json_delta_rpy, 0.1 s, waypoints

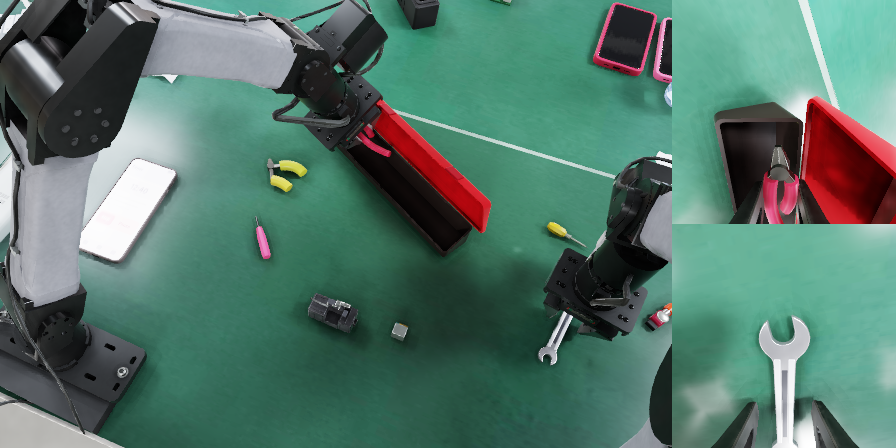R 293 -278 18, -1 0 -100, -18 -98 0, 40. L 446 77 49, 43 -23 -87, 77 -41 49, 24. Camera -72 -96 696, 47 19 -86, 40 -92 2

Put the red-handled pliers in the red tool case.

{"right": {"position": {"x": 0.0, "y": -0.1, "z": -5.2}, "rotation": {"roll": 0.1, "pitch": -0.6, "yaw": 0.6}}, "left": {"position": {"x": -2.0, "y": -0.4, "z": -17.7}, "rotation": {"roll": 0.4, "pitch": 1.4, "yaw": -0.2}, "grip": 0.00}}
